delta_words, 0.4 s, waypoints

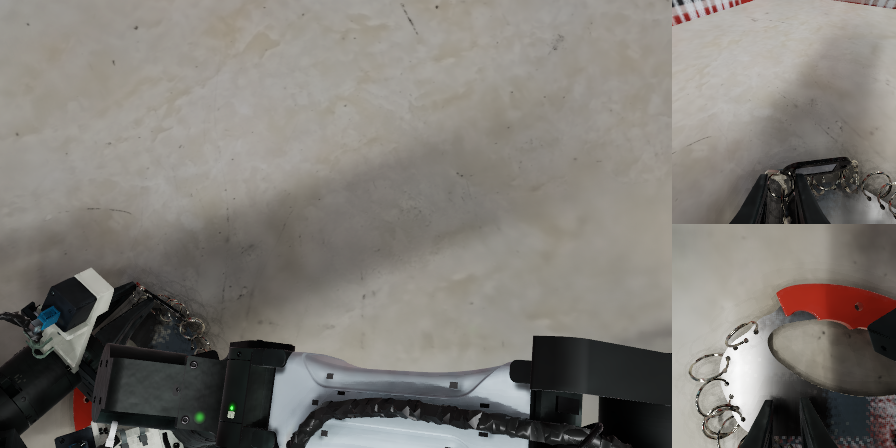R -163 753 -10, -45 88 -14, -30 -1 95, 20. L -203 738 109, 61 40 68, 75 -2 -66, 20. Camera 773, -1 97 24, 100 1 0

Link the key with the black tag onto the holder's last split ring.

R right 4 down 3 away 1 tipright 1 open 1 L right 1 up 3 away 1 tipaway 1 close 20
